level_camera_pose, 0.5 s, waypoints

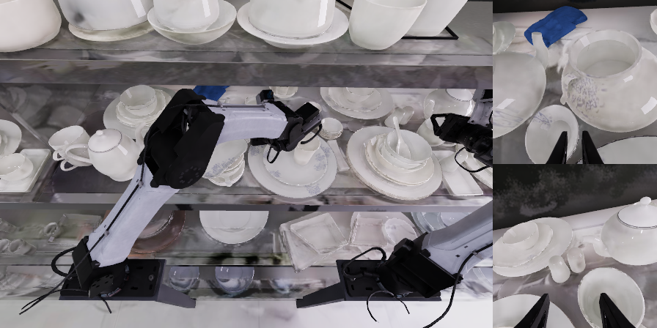R 580 439 478, 3 35 94, 98 16 -9, 51. L 34 502 498, -39 54 74, 92 20 34, 16. Camera 566, 1 81 58, 100 -1 0
R645610370503535594598516491051 L509625374461554574592520534016

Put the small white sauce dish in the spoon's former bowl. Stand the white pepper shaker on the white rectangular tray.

R646614383522543588596507473052
